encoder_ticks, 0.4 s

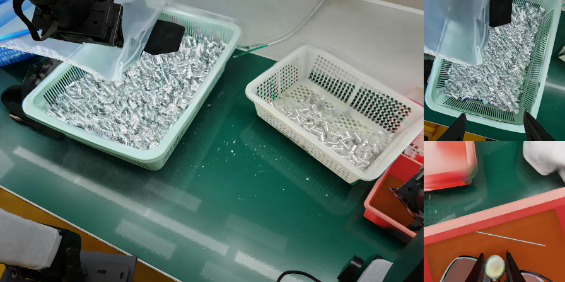R joints -37 72 24 -12 6 12, 201 -405 24, 34 -38 -86, -77 -64 -1, 22. L joints -7 80 92 -75 0 -1, 310 196 275, 45 -5 -89, -9 -100 1, 62. Camera -105 -29 611, 57 6 -82, 10 -99 0
1622,2862,2316,1907,2117,2179,22,1971,2960,3089,1198,2047,2032,62

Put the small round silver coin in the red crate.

1625,2841,2308,1922,2131,2174,37,1971,2960,3089,1198,2047,2032,62
